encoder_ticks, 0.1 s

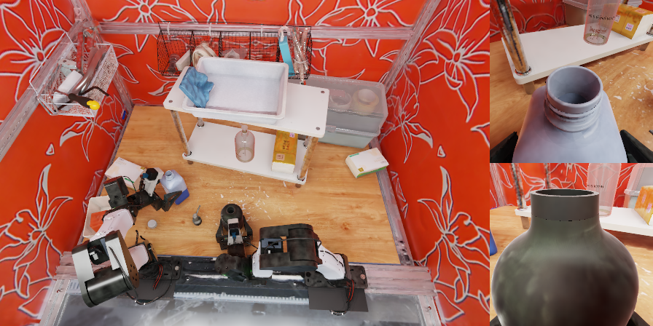R joints 91 124 39 60 80 24, 158 40 50, 98 18 -7, 18 -98 1, 75. L joints 25 61 16 1 61 38, 262 269 102, 69 -64 -34, -66 -75 5, 93. Camera -173 -21 932, 55 3 -84, 5 -100 0
3082,3457,2491,2732,2960,2324,75,2335,2743,2231,2058,2739,2481,93

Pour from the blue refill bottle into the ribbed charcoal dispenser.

3082,3457,2491,2732,2960,2324,34,2382,2709,2302,1726,2729,2682,94
